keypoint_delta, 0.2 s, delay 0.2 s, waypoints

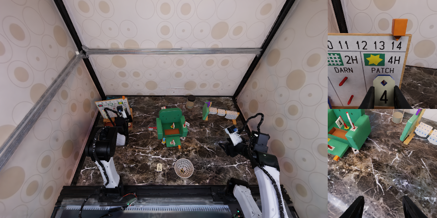R 342 707 347, -34 67 66, 88 -1 47, 55. L -270 741 599, -18 4 98, 98 -2 18, 29. Camera 884, 0 77 64, 100 -1 0

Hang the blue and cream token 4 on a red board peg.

R500499501499500498499501498 L499508504471506494528504504
